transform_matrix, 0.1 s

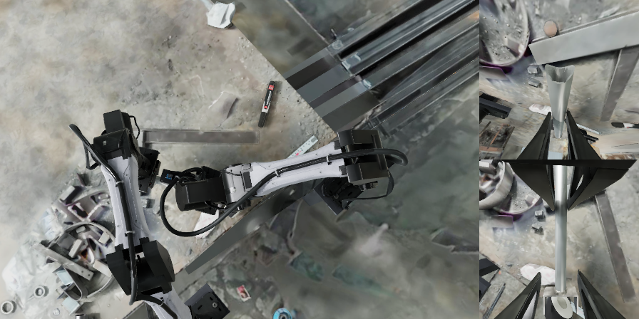R 244 61 112, 37 26 -89, 55 -83 -1, 49. L 339 120 100, -19 -6 -98, 57 -82 -6, 20. Camera 91 57 1210, 13 -12 -99, -66 -76 0
right matrix: 0.744 0.553 0.374 0.244 0.486 -0.833 0.264 0.061 0.457 -0.015 -0.889 0.112; gripper: 0.049
left matrix: 0.802 0.565 -0.192 0.339 0.566 -0.822 -0.055 0.120 -0.189 -0.064 -0.980 0.100; gripper: 0.020

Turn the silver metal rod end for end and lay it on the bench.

right matrix: 0.785 0.492 0.376 0.248 0.448 -0.870 0.205 0.041 0.428 0.007 -0.904 0.139; gripper: 0.045
left matrix: 0.813 0.555 -0.176 0.340 0.554 -0.830 -0.058 0.122 -0.178 -0.050 -0.983 0.106; gripper: 0.000
